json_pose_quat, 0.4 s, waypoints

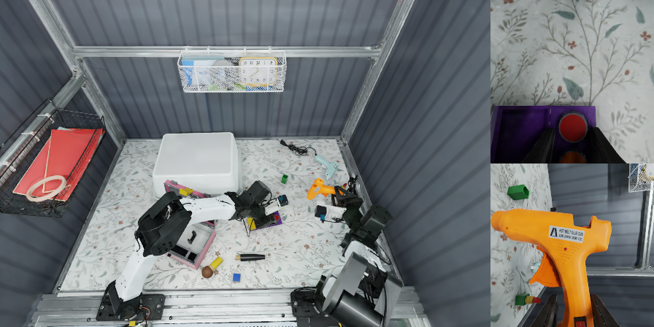R 314 -386 163, 97 19 -15, 17 -10 98, 29. L 290 -169 24, 14 -61 -78, -98 -22 0, 35. Camera -133 -60 867, 64 0 -77, -2 -100 -1
{"right": {"position": [0.314, -0.386, 0.163], "rotation": [0.380, 0.519, 0.555, 0.528], "gripper": 0.029}, "left": {"position": [0.290, -0.169, 0.024], "rotation": [0.208, 0.735, -0.590, 0.262], "gripper": 0.035}}

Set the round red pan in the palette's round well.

{"right": {"gripper": 0.000}, "left": {"position": [0.289, -0.176, 0.024], "rotation": [0.204, 0.738, -0.590, 0.258], "gripper": 0.034}}
